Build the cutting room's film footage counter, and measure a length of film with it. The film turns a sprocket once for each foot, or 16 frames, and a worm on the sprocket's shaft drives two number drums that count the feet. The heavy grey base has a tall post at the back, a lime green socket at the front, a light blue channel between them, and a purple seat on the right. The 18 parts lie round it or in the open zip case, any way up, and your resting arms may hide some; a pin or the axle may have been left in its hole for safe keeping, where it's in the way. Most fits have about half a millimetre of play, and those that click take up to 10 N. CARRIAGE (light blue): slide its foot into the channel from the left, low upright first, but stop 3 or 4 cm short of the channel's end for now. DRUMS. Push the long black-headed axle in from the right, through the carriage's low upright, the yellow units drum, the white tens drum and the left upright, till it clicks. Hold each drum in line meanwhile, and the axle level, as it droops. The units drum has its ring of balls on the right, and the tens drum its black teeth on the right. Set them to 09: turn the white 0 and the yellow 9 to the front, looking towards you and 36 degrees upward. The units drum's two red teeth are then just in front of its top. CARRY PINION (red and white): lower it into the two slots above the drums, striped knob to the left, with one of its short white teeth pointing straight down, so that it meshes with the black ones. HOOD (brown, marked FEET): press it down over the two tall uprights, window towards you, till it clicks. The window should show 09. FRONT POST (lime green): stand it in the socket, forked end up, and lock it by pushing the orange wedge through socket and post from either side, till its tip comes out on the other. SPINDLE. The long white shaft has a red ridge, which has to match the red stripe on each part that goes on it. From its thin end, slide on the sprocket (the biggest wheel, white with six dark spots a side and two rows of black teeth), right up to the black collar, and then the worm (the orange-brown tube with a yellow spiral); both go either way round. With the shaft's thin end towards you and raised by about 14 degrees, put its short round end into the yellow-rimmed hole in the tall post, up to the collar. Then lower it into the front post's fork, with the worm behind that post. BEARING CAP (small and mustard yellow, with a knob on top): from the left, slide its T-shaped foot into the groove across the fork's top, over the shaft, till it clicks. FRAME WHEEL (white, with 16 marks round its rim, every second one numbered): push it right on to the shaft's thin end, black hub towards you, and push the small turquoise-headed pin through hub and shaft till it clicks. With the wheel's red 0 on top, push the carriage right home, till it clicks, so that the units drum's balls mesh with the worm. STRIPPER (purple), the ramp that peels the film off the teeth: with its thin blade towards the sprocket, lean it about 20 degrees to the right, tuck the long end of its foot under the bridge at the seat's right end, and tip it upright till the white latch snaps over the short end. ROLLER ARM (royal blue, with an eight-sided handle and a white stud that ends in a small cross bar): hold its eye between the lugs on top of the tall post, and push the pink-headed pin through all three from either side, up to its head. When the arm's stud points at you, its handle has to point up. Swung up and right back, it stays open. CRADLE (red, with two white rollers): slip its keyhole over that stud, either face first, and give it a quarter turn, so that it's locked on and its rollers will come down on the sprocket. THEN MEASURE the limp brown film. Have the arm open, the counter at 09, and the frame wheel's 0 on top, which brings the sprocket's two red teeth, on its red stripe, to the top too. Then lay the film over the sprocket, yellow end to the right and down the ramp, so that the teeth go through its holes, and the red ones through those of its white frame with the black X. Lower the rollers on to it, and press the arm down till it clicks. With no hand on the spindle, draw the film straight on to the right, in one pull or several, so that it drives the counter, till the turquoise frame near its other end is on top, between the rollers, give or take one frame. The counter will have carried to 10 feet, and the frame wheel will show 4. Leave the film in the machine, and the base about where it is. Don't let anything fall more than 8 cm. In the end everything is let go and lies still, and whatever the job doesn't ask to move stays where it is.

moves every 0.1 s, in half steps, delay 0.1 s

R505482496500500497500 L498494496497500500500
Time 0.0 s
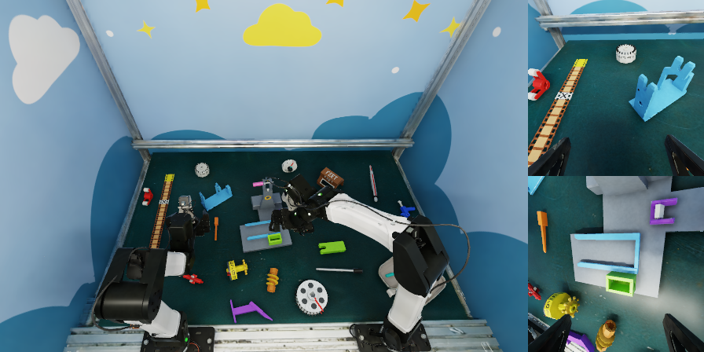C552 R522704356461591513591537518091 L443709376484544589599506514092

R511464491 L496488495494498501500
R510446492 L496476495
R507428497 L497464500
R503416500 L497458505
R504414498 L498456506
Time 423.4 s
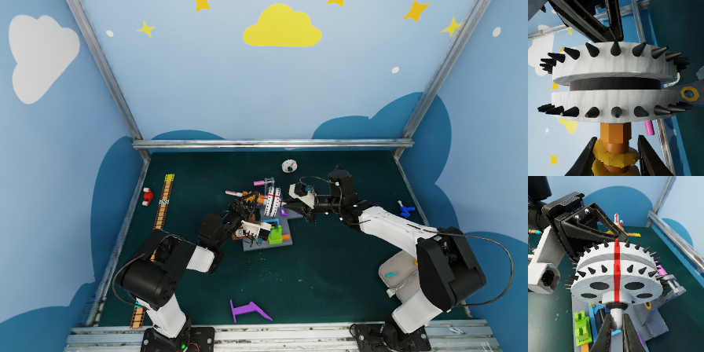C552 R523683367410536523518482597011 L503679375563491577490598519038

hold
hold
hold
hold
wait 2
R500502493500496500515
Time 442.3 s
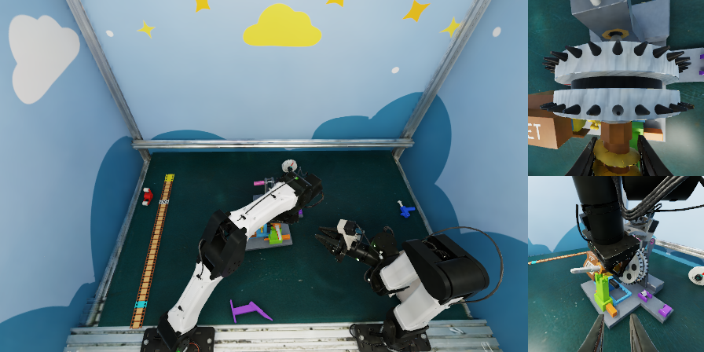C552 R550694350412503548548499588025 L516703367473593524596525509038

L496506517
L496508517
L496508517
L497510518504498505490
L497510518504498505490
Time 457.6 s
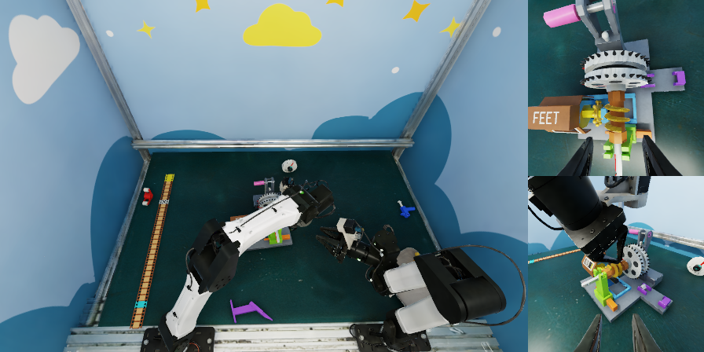C552 R551695349414510551551504586030 L519693364475583550597523510047

R525526496475510490500 L500480503511522491500
R528526498475512490500 L500484503512524489500
R528526498475512490500 L502482504514526488500
R528526498478512489500 L502480504515528486500
R530522499478512489500 L503476507516528484500
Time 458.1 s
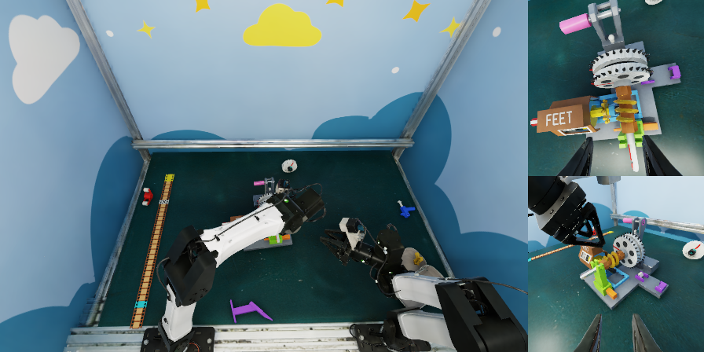C552 R555696347418520554557511582030 L515690361485581557598520499047

R532520500480510491500 L497476508517530483500
R532516500480510491500 L493478507517532483500
R533514499480510491500 L489478505518536481500
R531512495480508491500 L490474503519540479500
R533512494480508491500 L487474498521546478500
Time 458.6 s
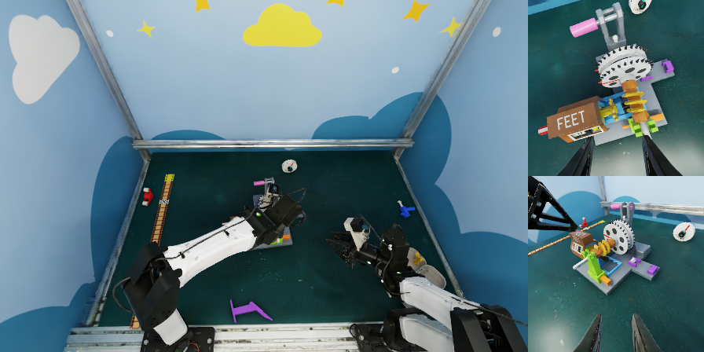C552 R561698347423529557563516576030 L508689357501577564598512483047

R533514494479508492500 L483472496522548479500
R536516491477508491500 L480472491523552477500
R537514489477508491500 L481472489523554477500
R541510487477508491500 L478472487524556476500
R542510486477508491500 L479472485526556477500
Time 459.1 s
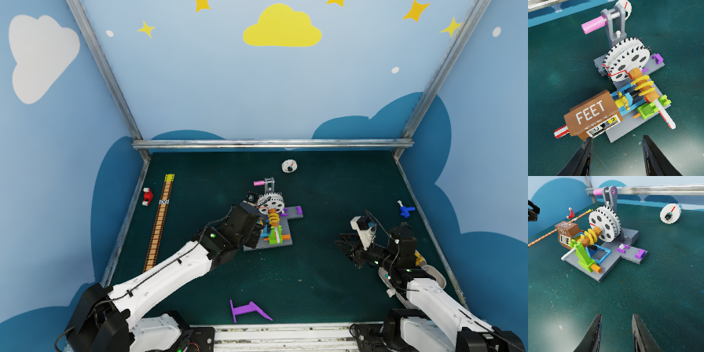C552 R568700346430540559570520569030 L495688352525570567592503461047

R544510482475508490500 L480472486528556478500
R544510479474508492500 L484470484528556478500
R547510479473508490500 L486470485528554481500
R549512479473508490500 L488470482528554481500
R556512476469510488500 L491470481529552484500
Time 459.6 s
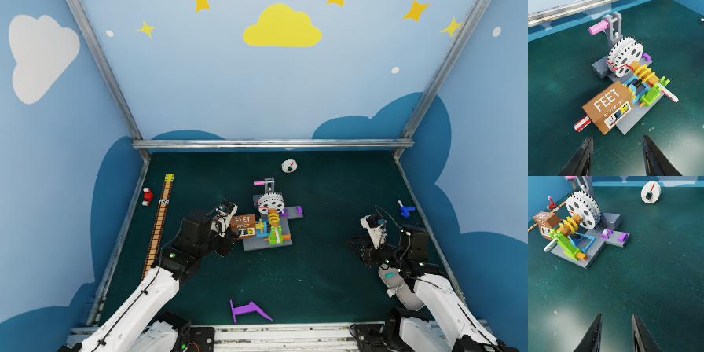C552 R579701345439553559577524559030 L483687348546559566583498444047

R562516475466512486500 L489472480529552484500
R570520474462516485500 L491472479529552484500
R577522471460518484500 L489474478529552484500
R584522471458520483500 L490476476528550485500
R587520471457520482500 L490482476526548487500
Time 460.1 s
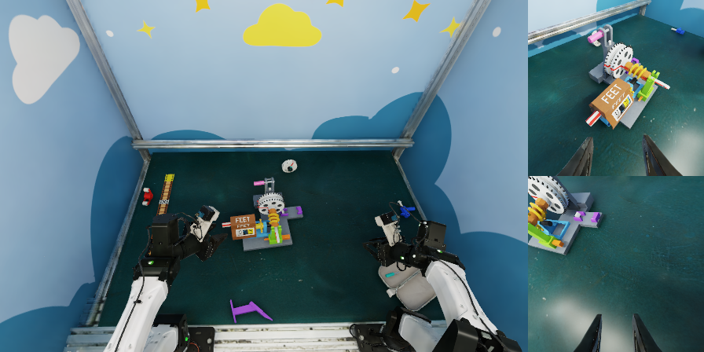C552 R594703344453569555587526542030 L474685346562547562571499430047

R563514473465514487500 L499488477521542488500
R564514472465516487500 L498486479519538487500
R570514471462518488500 L495484479519536487500
R563512476466516489500 L495480487518528488500
R569512475465518487500 L495474494521526488500
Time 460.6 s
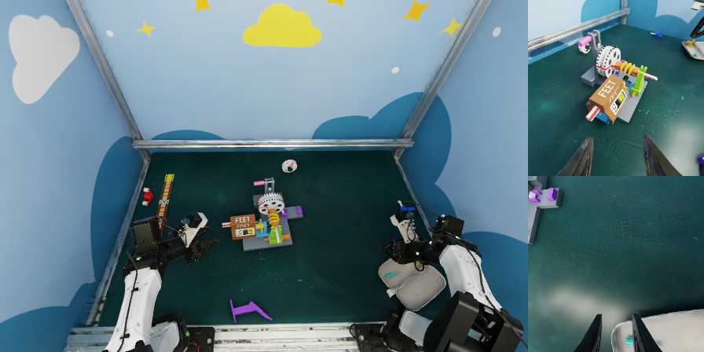C552 R609705342467583545594524525030 L469687342573541555561498421047

R571512472462520488500 L493468500522526486500
R560510474467518491500 L490468503518520488500
R566510473464520489500 L495470504518520488500
R571510469459524488500 L499470502518518488500
R556508473467520491500 L500472503515516489500
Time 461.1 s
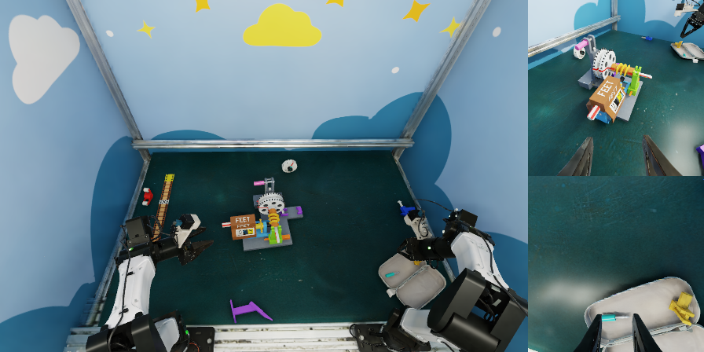C552 R622706340480593531598518510030 L467687342578536550554499416047

R556508473467522491500 L498474506512512489500
R550508471466522493500 L500474507512510489500
R552506475466522493500 L499476509512508489500
R546506476467522494500 L500476507511508491500
R537504475470520494500 L501474508511506491500
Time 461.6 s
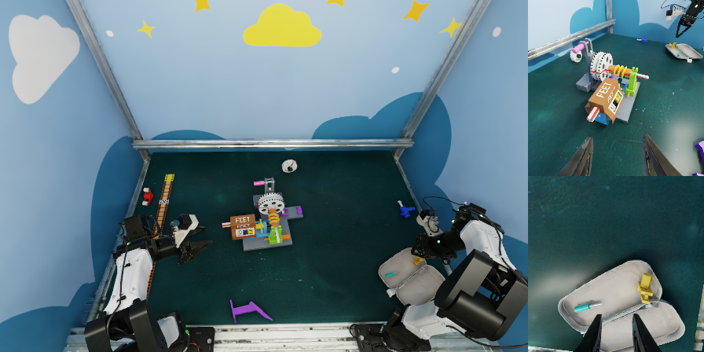C552 R633707339490598518599510496030 L466687342580535548551500414047

R530504475473520496500 L501474508510506490500
R524504476475518497500 L500474510510506490500
R516504477480514501500 L499478509509504491500
R515502482480514501500 L500486503506502495500
R514502483478514499500 L503492500
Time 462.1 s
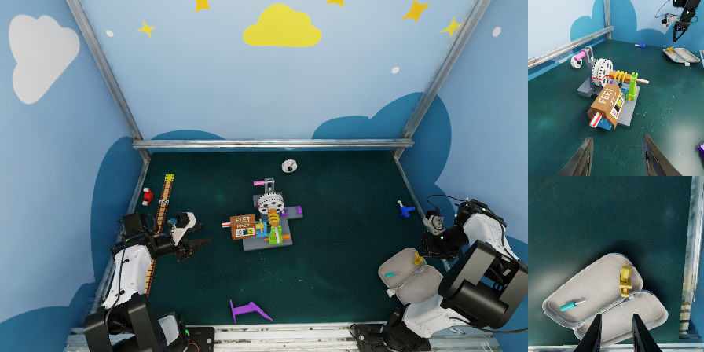C552 R638708337496600509599505488030 L466684343583530548550501413047

R516502487478514499500
R510502490478512499500
R504502491480510501500
R498502489484506501500
R495502487488504504500
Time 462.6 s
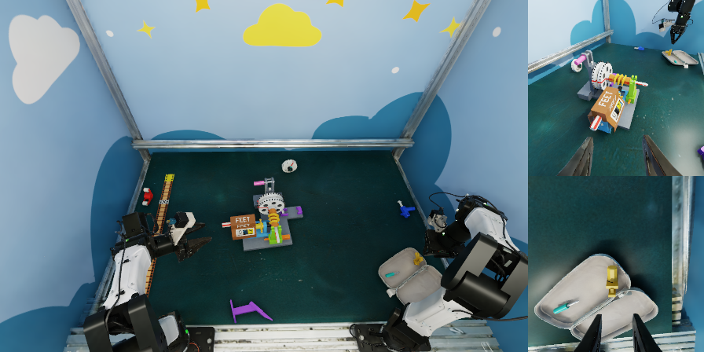C552 R641708338499600502598501482030 L466683344583529548549503413047

R493502485489504505500 L501504498
R492502487489502505500 L501506498
R492502487491502506500 L501506498
R492502487491502506500 L501506498
R492500490492502504500 L501506498
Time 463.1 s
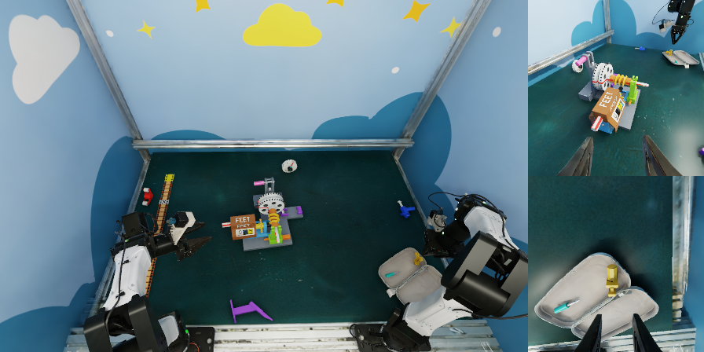C552 R641708337498600500598501481030 L466683344583528548550503413047

R495500494 L500506497
R498500496 L500504497
R498500499
hold
hold
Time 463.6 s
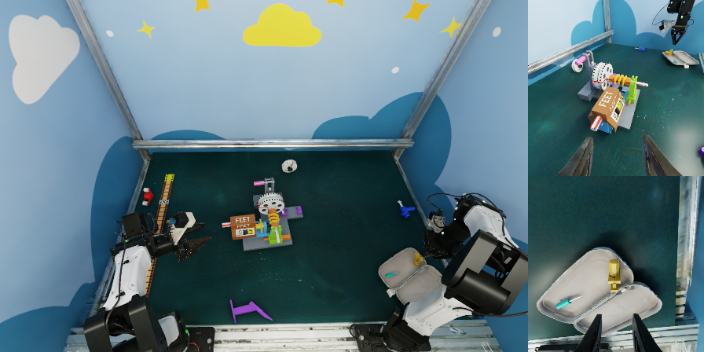C552 R640708336497600497598502480030 L466683344583528548550502413047

hold
R501516508504496498500
R504526515506494495500
R504530515506494495500
R500536507
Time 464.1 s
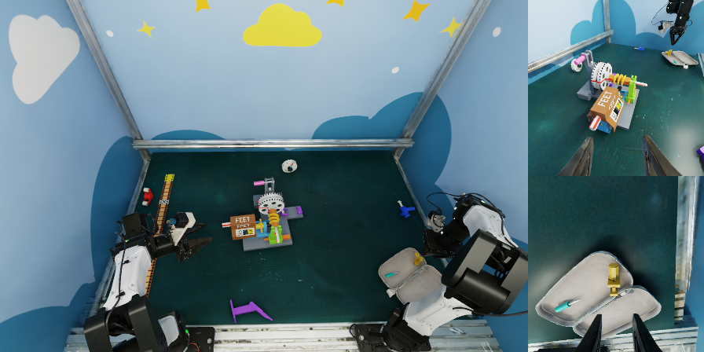C552 R640710338499600499598501481030 L466683343583529548550502413047

R499536502
R498534499500498500500
R497532498
R498524499
R496522495
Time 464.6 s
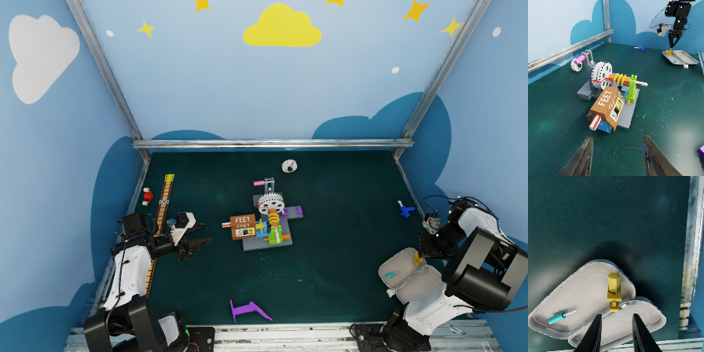C552 R640714338499600498598501482030 L466683343583529548550502413047

R495522494499498502500
R494526491
R494522491
R495518494
R496512495
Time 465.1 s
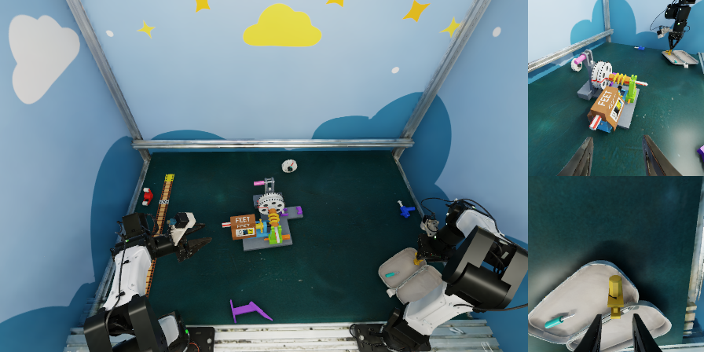C552 R640716337498600498598501482030 L466683343583529548550502413047

R498512496
R496512495
R496512495
R498508496
R500504500
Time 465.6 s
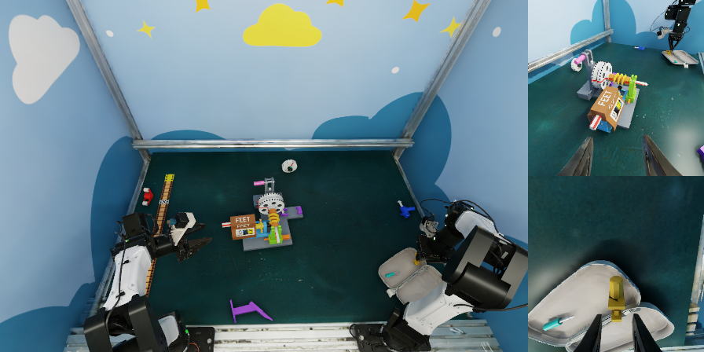C552 R639718337498600498598501482030 L466683343583529548550502413047

hold
hold
hold
R500500497499500502470
R500500497499500502470
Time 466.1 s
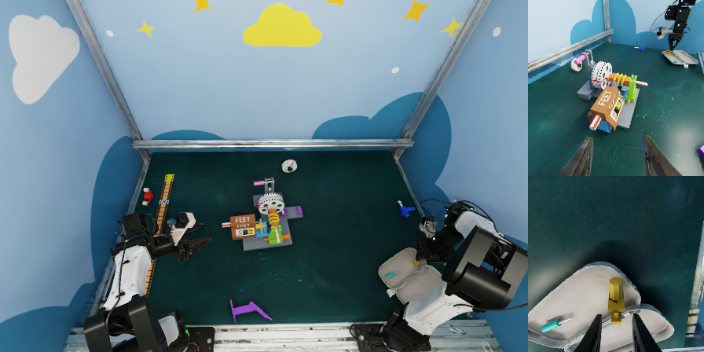C552 R639718337498600498598501483012 L466683343583529548550502413047

R500500497499500502488
R500500497498500499492
R500500497497500500492
R500500497499500502492
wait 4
R494482491496500502492 L512490511488496496482
R488464482492500504492 L525478520477492494482
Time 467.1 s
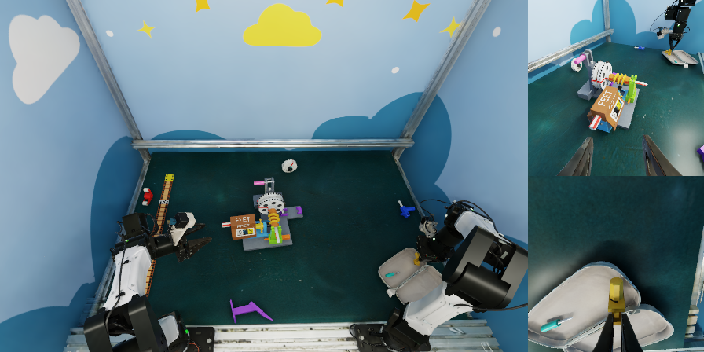C552 R639718337498600497599502483008 L466683343583529548550500414039

R489446488494500505492 L545462522477490494491
R496434499 L561452521479490495500
R498432510509496501492 L565448522482490495500
R492434514515494503492 L568450526483488493500
R492442514518494505492 L551458528486486495500
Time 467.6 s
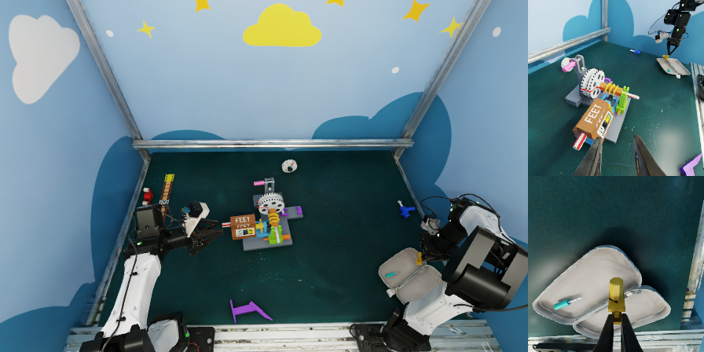C552 R638710335494600493599505484008 L479676344584534544550488414030

R480446518523492509492 L554452528492488494500
R473448518528490512492 L559444527496492495500
R466448517531490515492 L574432527502496494500
R474456516527492510492 L552438527506494495500
R455456519531488515492 L554446531506496495500
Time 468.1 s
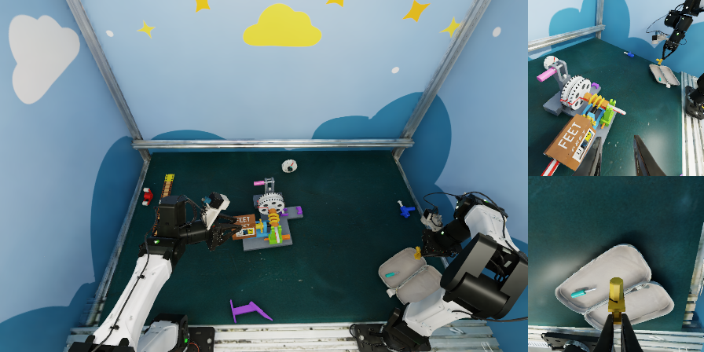C552 R634704337488599503599512491008 L493671345585535539548479415030

R433454522535486517492 L563454529505498493500
R433458519533486519492 L562454527506500495500
R420456520535484520492 L550458526509498494500
R412458524537484521492 L535464530511496495500
R412462524535484520492 L530470531512496496500
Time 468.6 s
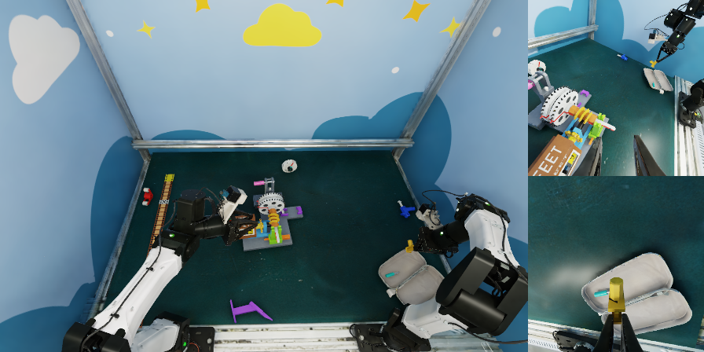C552 R623699339478596516597522501008 L502670347586536537547475415030

R410458527537484521492 L532472525512498496500
R409458532538486519492 L528472522513498495500
R409460532537488521492 L528470520513500495500
R408458533539488520492 L521470519513500495500
R409456536540490523492 L515470518512498496500
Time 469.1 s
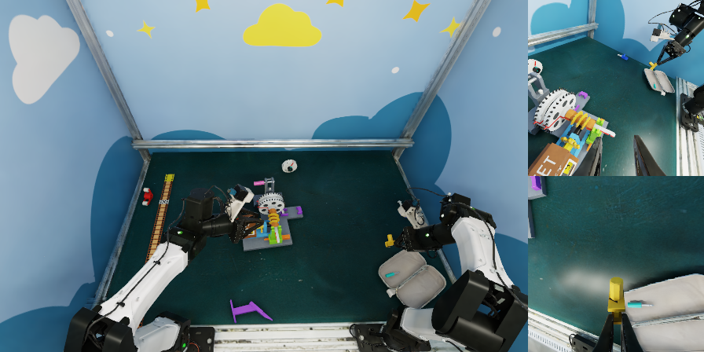C552 R607694340466590526594531516008 L506672348586537535546474415030

R407456538541488522492 L511466515513498495500
R403456537540488523492 L510464514513498495500
R403454534540486523492 L510464514513500495500
R403454534540486523492 L511464512513500495500
R403452534540486523492 L509468511512500496500
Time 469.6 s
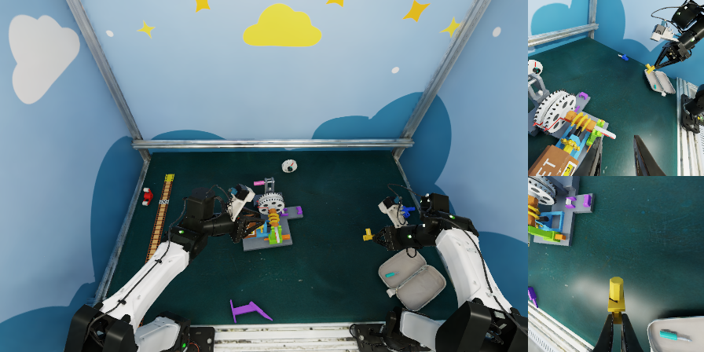C552 R589691343453581535587536532009 L507670349586536537546476415030

R403450534540486526492 L507480507510500497500
R417452532537490524492 L502492504
R417448532539488525492
R412446531539488525492
R428448530535490523492 L498504499
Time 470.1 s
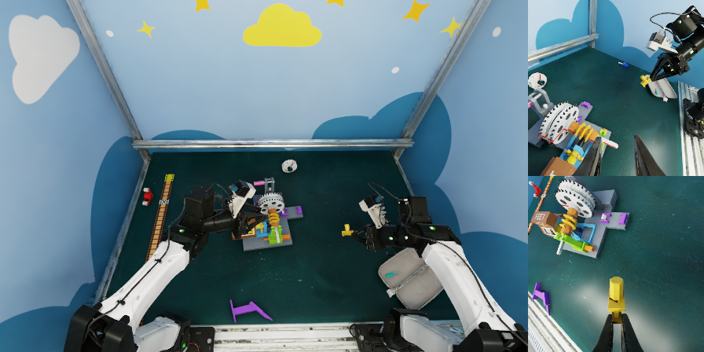C552 R572689345442571540580539546009 L507667350586533538546479414030

R426444529537488524492 L498506499
R422442531539488525492 L498506499
R408440526542484527492 L498504499
R406436526543484530492 L498504499
R410430530544486528492 L498504499
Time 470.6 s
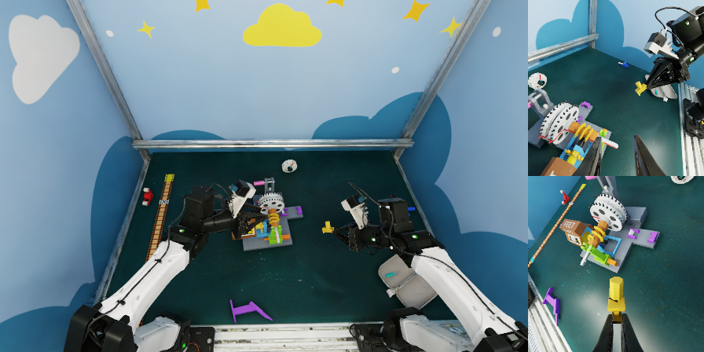C552 R557687345431560541570540559009 L507667350586533538546479414030

R412428531545486529492 L498504499
R415430531544486528492 L498504499
R419436528543488530492 L501504498
R420434527543488530492 L501504498
R421432525543486530492 L501504498
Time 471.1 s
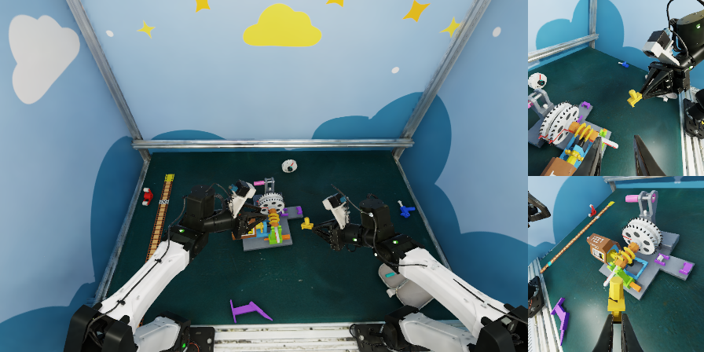C552 R542684347421546539558538572009 L508667350586533538546479414030

R423428522544486531492
R425426520543486533492
R428426515545484534492
R435426513543486533492
R451428510538488529492
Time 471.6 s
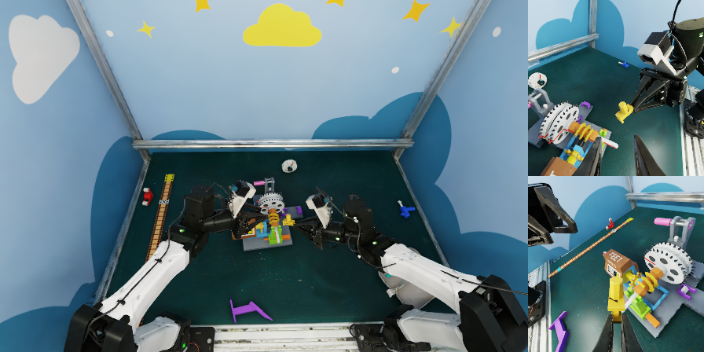C552 R528683349413533536546532583009 L508667350586533538546479414030

R458430504535488527492
R462436502532488527492
R462442498529486525492
R469446495525488523492
R475446494524488522492
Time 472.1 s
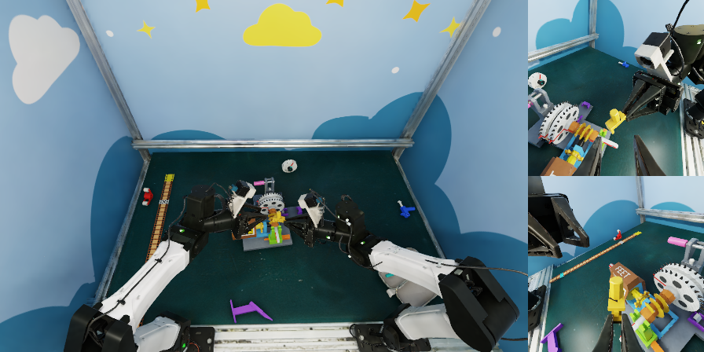C552 R522681351409524534540527587009 L508667350586533538546479414030

R477450494524488522492
R479456492522488521492
R485460494521490519492
R489462495520490517492
R493458495518492515492
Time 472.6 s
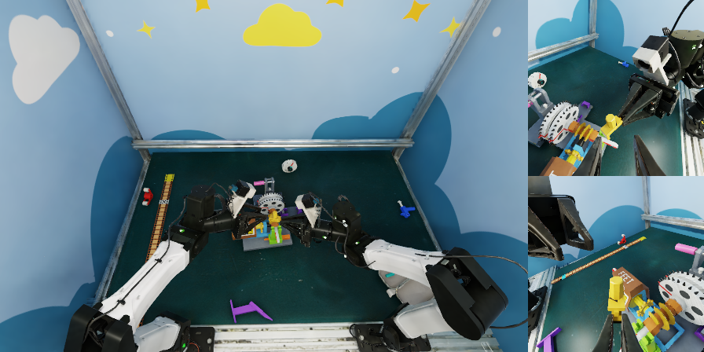C552 R520682351407519531536526590009 L507667350586533538546479414030

R495456494517494514492
R496456495517494514492
R496456495515496513492
R498458496515496513492
R496460495514496512492
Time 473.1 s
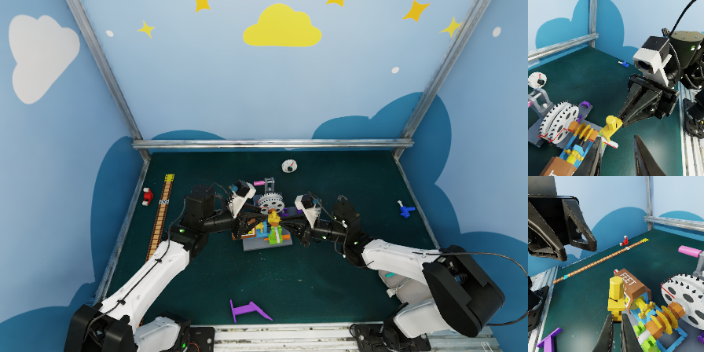C552 R519681351406518530534525591009 L507667350586533538546479414030

R498462496514496512492
R498466496510498510492
R498474499509500509492
R500480500507500505492
R502486501
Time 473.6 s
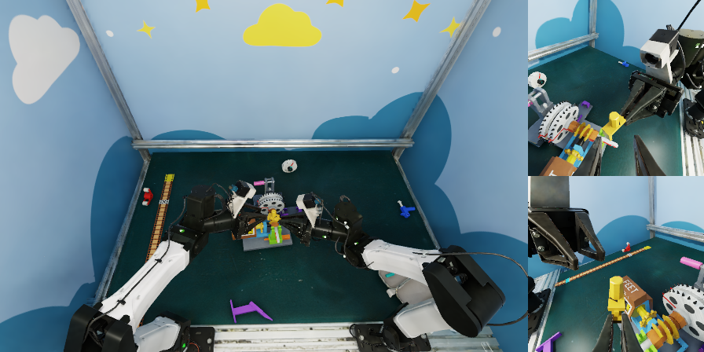C552 R519678350405512530531521592009 L507667350586533538546479414030

R502492501
hold
hold
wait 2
L515504510499498502500
L525506520
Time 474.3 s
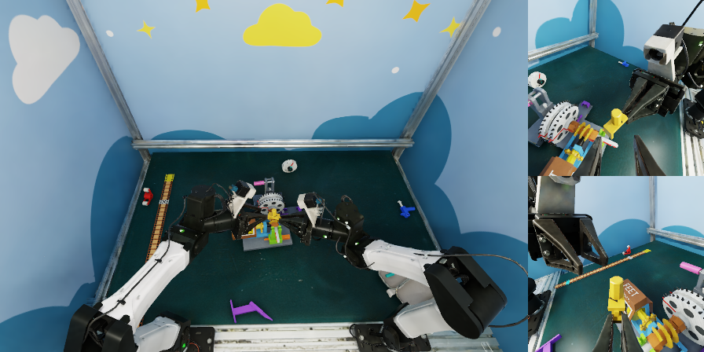C552 R519677350405511529531521593009 L508668350586534538546478414030

L524502522500496503500
L523486526507496500500
L523470526512496496500
L526466526513498495500
L520468524513498495500
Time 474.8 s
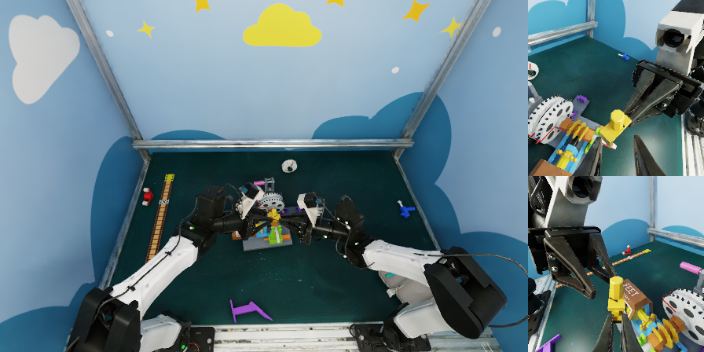C552 R519677350405511529531521593009 L513674351585539535546476415030

L517468522511498495500
L518468520511498495500
L522470518511500495500
L524472514509502494500
R498494496 L524470512510504492500
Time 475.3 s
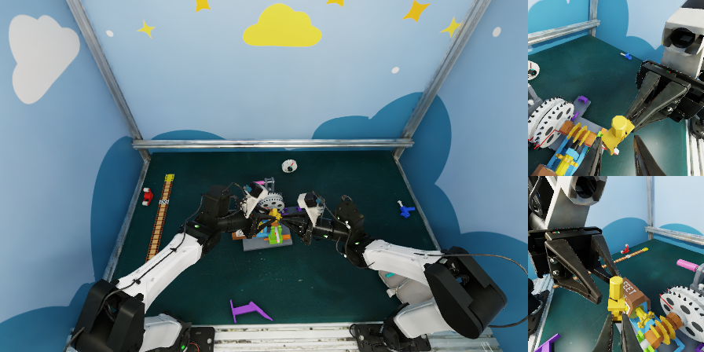C552 R520678351406513531533522592009 L514675353584540537549476416030

R495492494 L520466509510504492500
R493490493 L520464507510504492500
R494490491502496504492 L518464505510506492500
R493490493 L518464505510506492500
R493490493 L518464505510506492500
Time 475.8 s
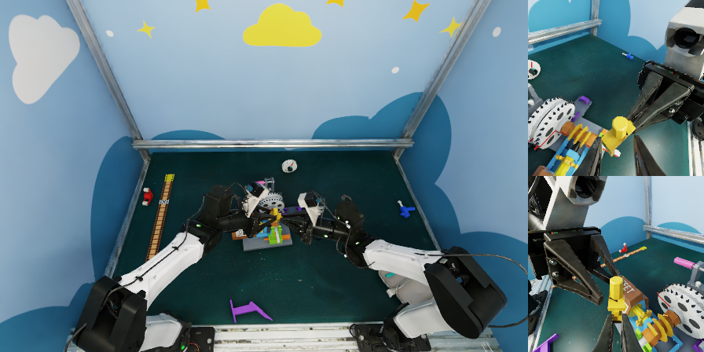C552 R520678352406513532534522591009 L515675354584540538549476416030

R494492491503494502492 L516466502510506492500
R494494488502494501492 L516470499510506492500
R494498488499492502492 L514474498509506494500
R494500488499492502492 L514474498509506494500
R492500487499492502492 L515474496509506494500
R493500485498492499492 L513476495509506494500
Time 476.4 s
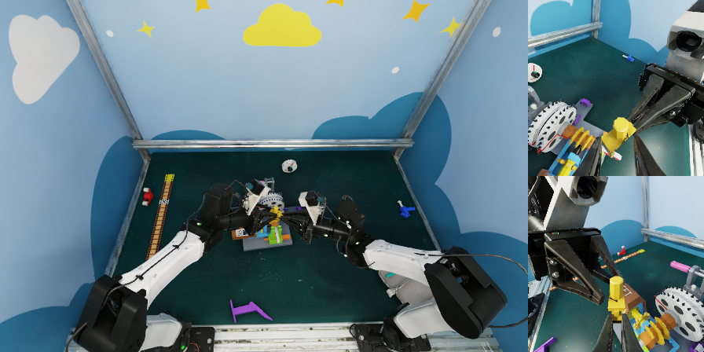C552 R520677353406511534535520591009 L515674355584539539550476416030

R493502485498492499492 L513478495508506496500
R493502485498492499492 L513478495508508496500
R493502485497492500492 L513478495508506496500
R497504493 L508482496506506495500
R497506493 L507484497505506496500
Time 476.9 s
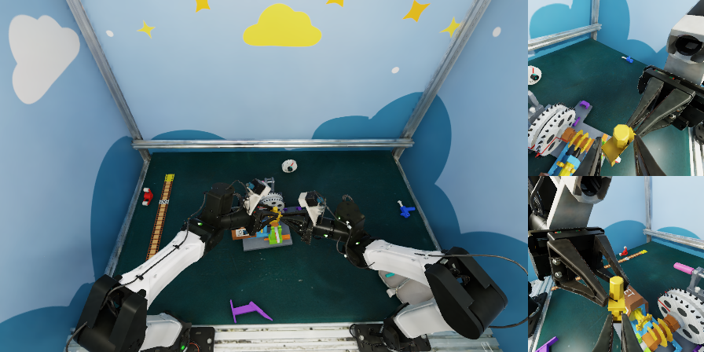C552 R520676352406510532534520592009 L516673355584538538549477416030

R497504493 L507484497505506496500
R497506493 L507484497505506496500
R497506493 L507484497505506496500
R497506493 L507486497505504496500
R496506492 L507486497505504496500
R496506492 L507486497505506496500
R497506493 L507486497505506496500
R497506493 L508486496505506496500
R496506492 L508486496505506496500
R497506493 L505496493501504498500
R497506493 L501508491497504500500
R496506492 L488500486
R496506492 L472492480
R497506493 L461486475500506500500
R498508496 L454480472
R504512505495504497492 L461488480
R511514520496510495492 L457502484
R513514524496512495492 L455514488491496506500
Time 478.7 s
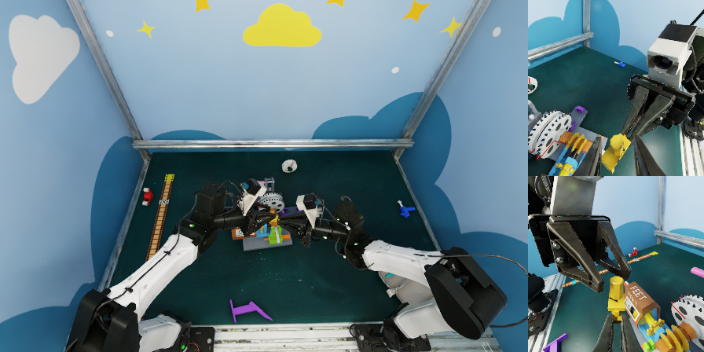C552 R517675348404509525526520594009 L514667350588533534542479412030

R511512522498512496492 L451516490491494506500
R509508519500510497492 L456516493493494507500
R508506516498510499492 L455512495494492505500
R506504512498506499492 L449510496494490505500
R503504507 L452512498494488505500
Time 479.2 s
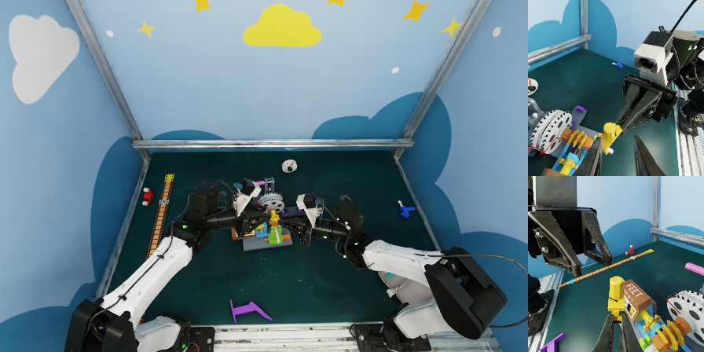C552 R518676349405511528530521593009 L510664349588532534542480411030

R502502504 L462516498493490507500
R500502500 L471524499491492509500
L472530502490490508500
L473528503490490508500
L473526503490490508500
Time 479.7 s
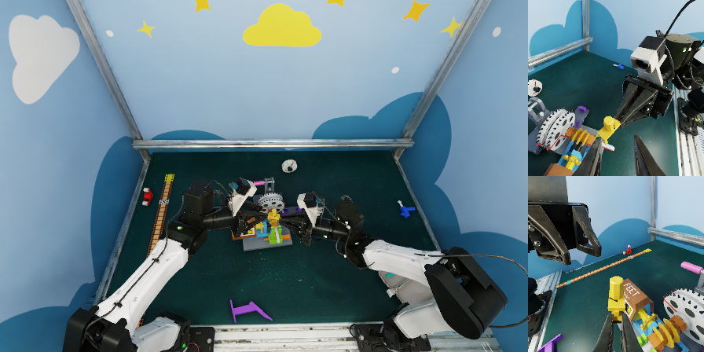C552 R519676350405511529531521593009 L508663349588532535542480412030

L476524503491492506500
L483520500494494505500
L491516499495496504500
L496516499
L497512500
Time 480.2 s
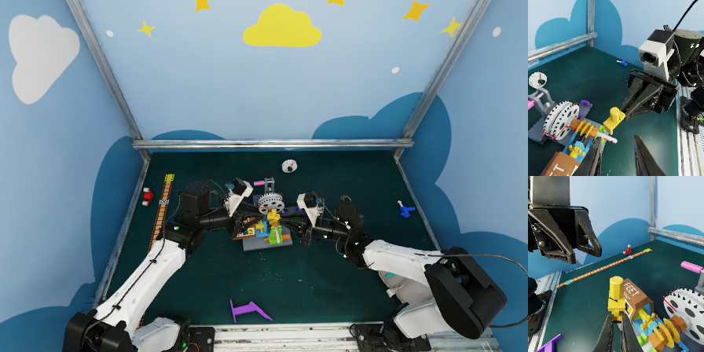C552 R519677350405511529531521593009 L505665349586535536545478413030

L499506502
hold
hold
hold
R500500500501500498492 L497500500502498497505
R503500500503498495492 L494498501505496493505
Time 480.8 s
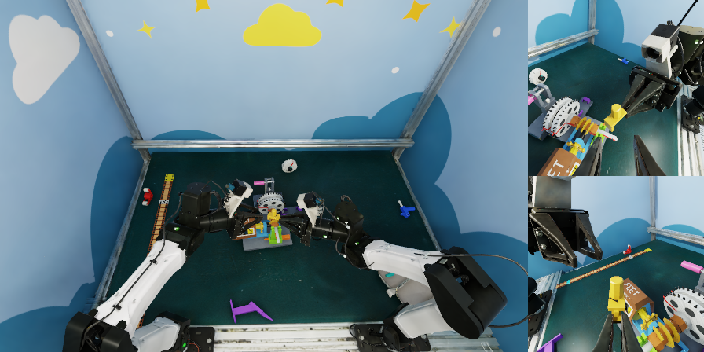C552 R519677350405511529531521593009 L505667349586536537546478414031

L499496504505496493500
L509488509506496495500
L515484510506498495500
R500496497 L519492508
R500494497 L522498503501502496500
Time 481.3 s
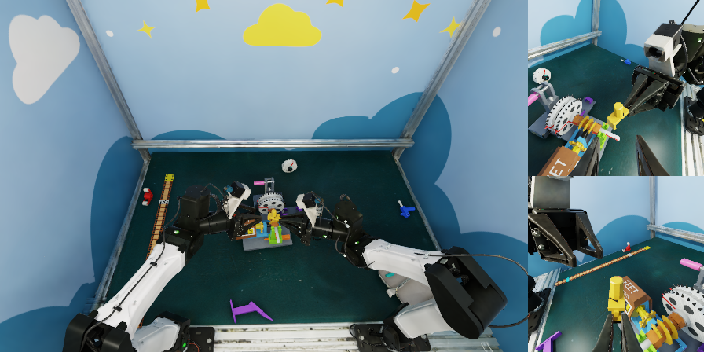C552 R519678350405514529531521593009 L504667350585534540548479415034

R500492497 L524504504
R500494497 L519502504
R500494497 L515500503
R501494498 L510496502
R501494498 L509498501
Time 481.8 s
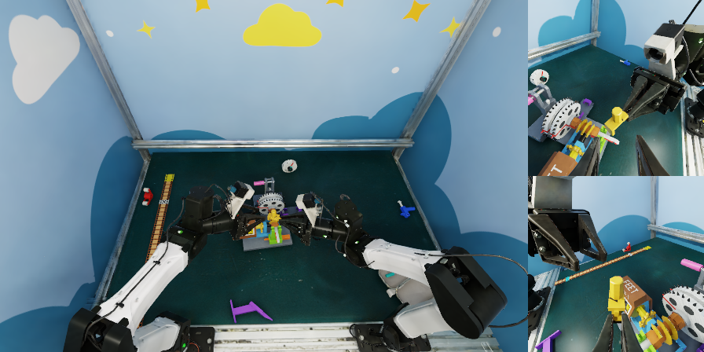C552 R519678350405514528531520593009 L506668350585534539548479415034

R501494498 L509498501
L509498501
L509498501
L506498499
L503498500
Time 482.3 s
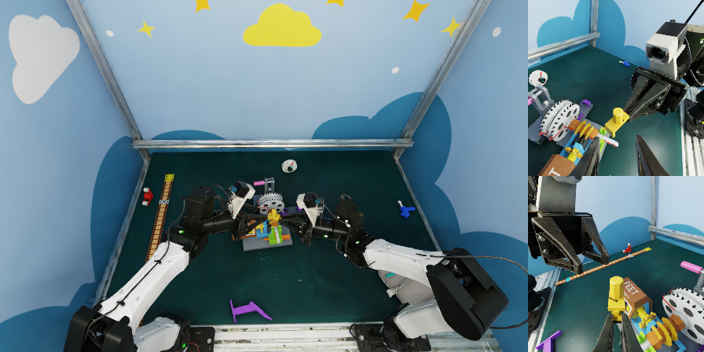C552 R519677350405513528530520593009 L507668350586533539547478414034

hold
hold
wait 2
L505502503
L510502507
L513504509
